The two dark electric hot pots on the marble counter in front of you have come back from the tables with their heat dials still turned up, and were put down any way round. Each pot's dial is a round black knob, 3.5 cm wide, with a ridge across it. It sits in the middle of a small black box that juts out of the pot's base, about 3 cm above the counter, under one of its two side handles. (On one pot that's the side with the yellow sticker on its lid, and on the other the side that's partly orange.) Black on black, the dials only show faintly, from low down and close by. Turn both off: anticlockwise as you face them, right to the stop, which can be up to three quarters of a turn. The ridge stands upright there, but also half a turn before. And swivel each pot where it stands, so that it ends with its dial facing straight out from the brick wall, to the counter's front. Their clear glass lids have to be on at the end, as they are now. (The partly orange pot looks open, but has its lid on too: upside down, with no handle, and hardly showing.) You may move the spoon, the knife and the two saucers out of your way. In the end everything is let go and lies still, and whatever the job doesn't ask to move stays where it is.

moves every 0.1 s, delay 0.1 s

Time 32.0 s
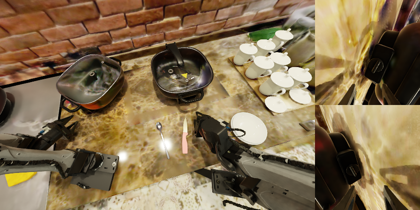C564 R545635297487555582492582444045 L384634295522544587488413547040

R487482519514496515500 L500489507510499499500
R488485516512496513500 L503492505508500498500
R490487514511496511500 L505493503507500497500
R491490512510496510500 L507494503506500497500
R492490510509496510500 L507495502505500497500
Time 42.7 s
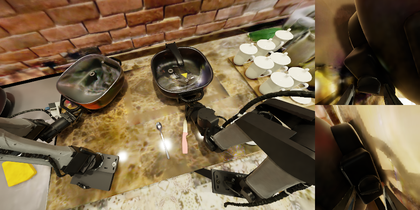C564 R538636318478536591474588459044 L388636310543534584559419503044

hold
R499500501500500499485 L500499500499500499486
R499501500500500499485 L500499500499500499486
R499500500500500499492 L500499500499500499492
hold
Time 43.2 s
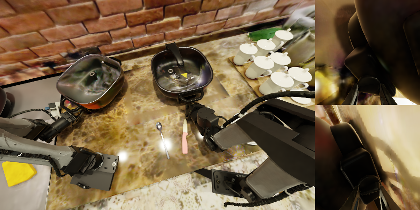C564 R538636318478536591474587459033 L388636310542534584559420503034

hold
hold
R501499501505494482500 L500499500492494484507
R501499501509487464500 L500499500485488470500
R501499501513481450500 L500499500479483459500
R500499501515478442500 L500499500477481453500
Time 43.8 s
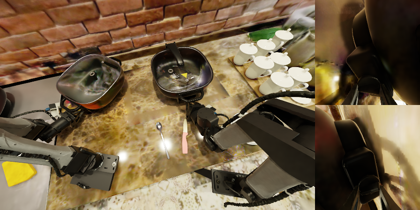C564 R538636318479536591493592461033 L388636310543535584547413512034

R500499501516477439500 L500499500475479450500
R499499501516476437500 L501499500474478446500
R499499501512482454500 L501499500480483458500
R499499501508488471500 L501499500488489471500
R499499501505494485512 L502499500493494482514
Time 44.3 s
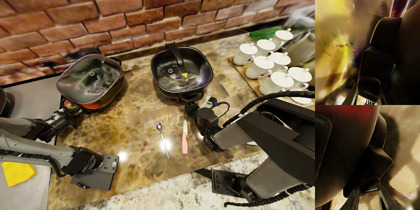C564 R538636318479537590558579481033 L388636310542536583497409541034

R498498501503496492512 L502499500497496488511
R498499500502498496508 L501499501499497492506
L500499501500498495500
L500499501501499497500
hold
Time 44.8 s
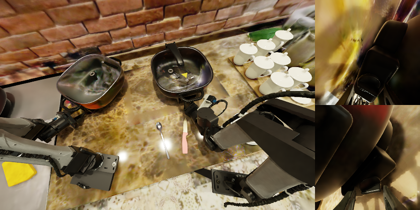C564 R537635318478537591567573486044 L389636310542536583484413546045

R500500500496507518500 L500500501503502503500
R500501500492513536500 L500501500505503507500
R501502500488519551500 L500502500506504511500
R501502500486522559500 L500502500507505513500
R500504499484523563500 L500503499505504510500
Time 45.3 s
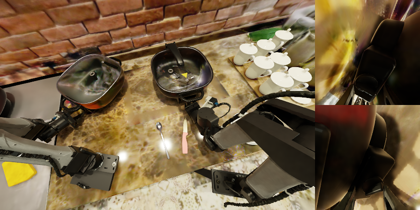C564 R537634319478535591540588476044 L388635310542534584488411543045

R500504499483523565500 L501503499503503507500
R500505499487517548500 L501503499502502505500
R499505499491511531500 L501503499501502503500
R499505498494505516500 L501503499501501503500
R499505499496503509500 L501503499
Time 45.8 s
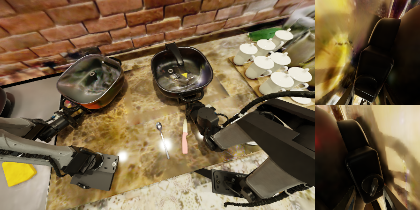C564 R538634319479534591481590462044 L388635310542534584494409540045

R499505499497502505500 L501503499
R499505498497501504500 L501503499
R500505499 L501502499
R501505499 L501502499
R500505498
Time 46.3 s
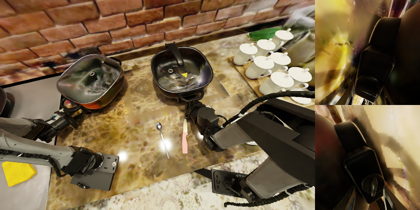C564 R537634319479534592473588461044 L388636310542534584496408540045

R499505498
R499504498
R500503499
hold
hold
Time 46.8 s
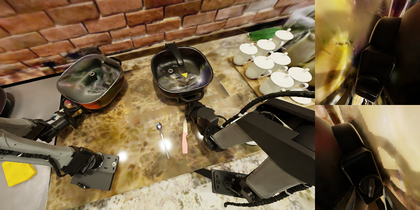C564 R538635318479536591473587459044 L389636310542534584496408539045

hold
hold
R500500500501499499480
R500500500501500499480
R500500500501500499489
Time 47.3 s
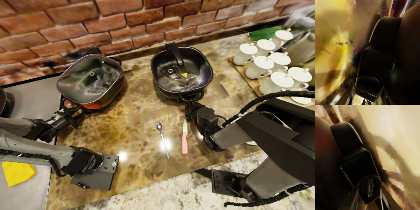C564 R537636318478536591474587459033 L389636310542534584496408539045

R500500500500500499493
R501500500501500499493
R501500500501500499493
R501500500505493482490 L496498494500497500500
R501500500509487464490 L493496487500494500500
R500500500512481450490 L488493478500488501500
R500500500514478442500 L483488472501484502500
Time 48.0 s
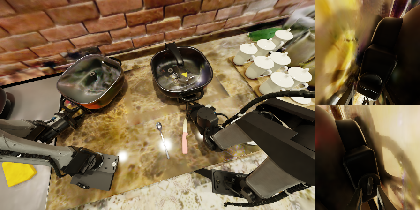C564 R537635318478536591493592462024 L388636308540534585493409540045

R500500500515477438500 L479485469494489506500
R500500500516476436500 L475485469487495509500
R500499500512483453500 L480484470481501510495
R501499501508489471500 L488482470477505510495
R501498501504495485523 L498479471475507509500
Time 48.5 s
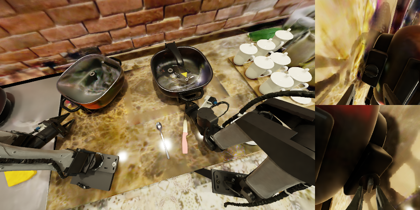C564 R537636318478537590558579482022 L378632297525546585495413549042

R501498501503498493523 L502476472474507508500
R500498501502499496513 L504473476475507508500
R500498501 L506470481475508509500
R500497501 L508469490475509510494
R501497501 L510468497476510510494
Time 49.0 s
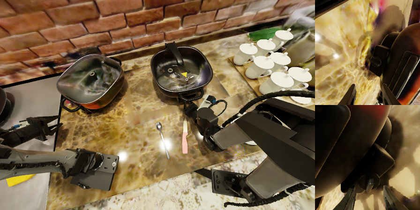C564 R537636318478537590567573486044 L376622290522571567512430570039

R501497502497507518500 L511470502476509509500
R501498502492514536500 L511473505476508509500
R500498502489520552500 L511477507475506510500
R499498502487522557500 L510480506476505510500
R500498502490517546500 L505485500482501508500
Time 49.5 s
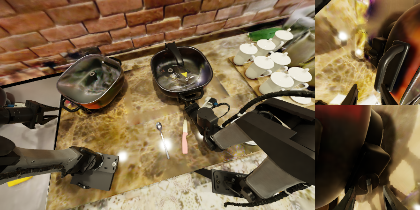C564 R537636318478537590541587475044 L380612296521588542535453581035

R500498501490517545500 L502487498483500508500
R500499501490516543500 L502490497483500508500
R500499501491516542500 L502490500484501509500
R500499501493512531500 L501492499488500507500
R500499501496508520500 L499493497489498506500
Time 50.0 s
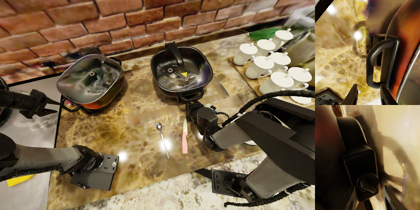C564 R537636318478536591489591461044 L383608299514596524545472585035

R500498501498505512500 L498493497490498506500
R500498501499503507500 L498491500490499507500
R500499501499502505500 L500490501490501508500
R500499501500502504500 L500490501490500508500
R500499501 L498492498492499506500
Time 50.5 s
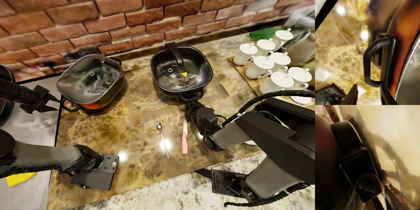C564 R537636318478536591476588459044 L384606301509599514548484586035

L497494496495498504500
L496495495496497503500
L496495496497498503500
L496494497498498503500
L496494497498498503500
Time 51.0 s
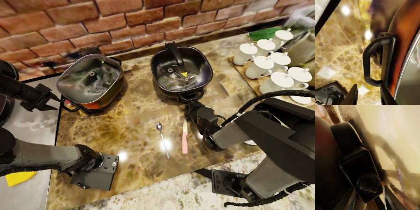C564 R537636319478536591474588460044 L384606300507599509549489587035

L497495498
L498497498
L500499499
hold
hold
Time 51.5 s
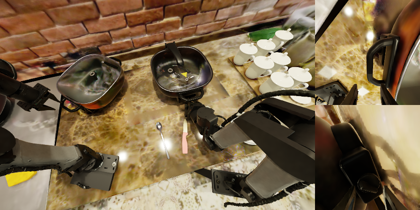C564 R537636319479535591474588460044 L383605300504600507547492588035

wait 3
R500500501 L502507501
R500500503 L503515502
R500500502 L503523502
L502526503
L499519504
R501502500499499499485 L498516505503499501500
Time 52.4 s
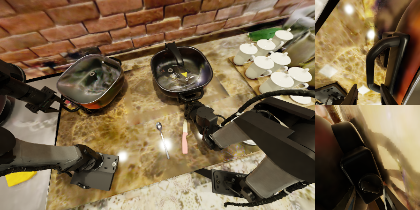C564 R537635319478535591473588460044 L385610299506600505548493588035

R501502500499499499485 L498515505503499501500
R501502500499499499491 L499516503
L500512503
L500511503
L500511503
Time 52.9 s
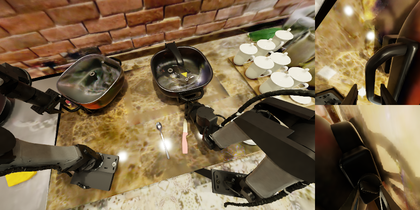C564 R537636319478535591474588460033 L384615300504600507547492588035

R501500500500500500506 L501512502
R501500500504494482500 L501512502
R501500500508487464500 L501512502
R501500500512482450500 L502510501
R501500500513479443500 L502508501
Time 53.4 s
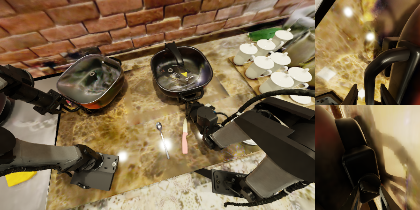C564 R537636319478535591493592462033 L384617301504600508547491588035

R500500500514478439500 L502507500
R500499500515477437500 L501507500
R500499500511483454500 L502507500
R500498500507489471500 L502507500
R500498500504495486514 L502505500
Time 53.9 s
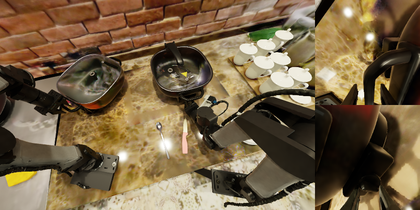C564 R537636319478537590559579482032 L384618301503600508547491588035

R500497500503498493513 L501503500
R499497500502499497508 L500502500
R498498500
R498498500
R499498500
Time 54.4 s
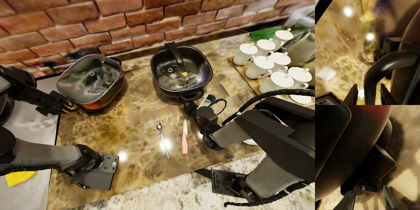C564 R537636320478537590567573487044 L384619301504600508547491588035

R499498500496507519500
R499498500492514536500
R499498500488519551500
R499498501487522559500
R500498501486524563500
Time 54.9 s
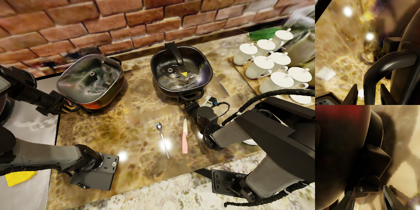C564 R537636320478536591541588475044 L385619301504600508547491588035

R499498501485524565500
R499498501489518548500
R499498501493512531500
R498498501497506517500
R499498501498504510500
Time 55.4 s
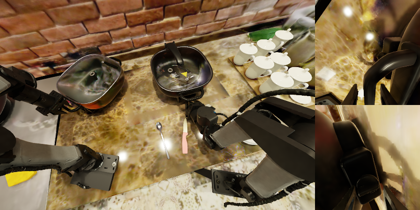C564 R538636320479536591482590460044 L385619301504600508547491588035

R500499501499502506500
R499499501499502504500
hold
hold
hold
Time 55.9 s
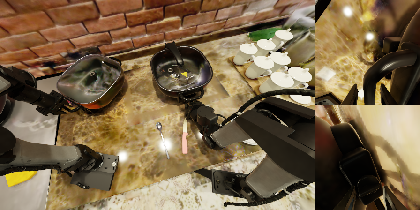C564 R538636320479536591474588459044 L385619301504600508547491588035

hold
R501500500500500500486 L501500500500500500465
R501499500500500500486 L501500500500500500465
R500501499500499499492 L500500500500500500486
L500500500499500500487
